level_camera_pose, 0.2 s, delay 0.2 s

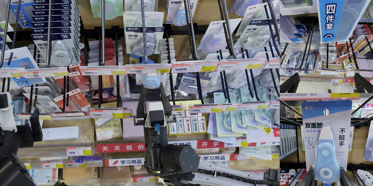R 30 751 305, -8 -29 95, 100 -2 8, 43. L -311 802 253, -7 56 83, 100 1 8, 93. Camera 1213, 0 93 36, 100 0 0
R507688326492471595600498508043 L422701313493556583600501508093

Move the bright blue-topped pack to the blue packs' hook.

R522693327486474595599495513024
